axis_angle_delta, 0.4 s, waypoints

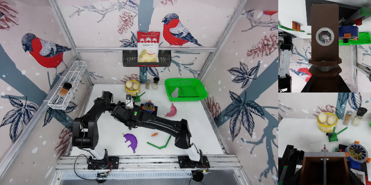R 300 127 247, 86 3 -52, 4 -100 1, 66. L 308 141 176, 5 -90 -43, 100 5 1, 36. Camera -127 74 901, 65 -1 -76, -1 -100 1

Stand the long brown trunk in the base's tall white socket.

right position: 0.0 0.0 0.0; gripper: 3.1
left position: 0.0 0.0 0.0; rotation: 0.05 0.80 0.60 0.1; gripper: 0.0
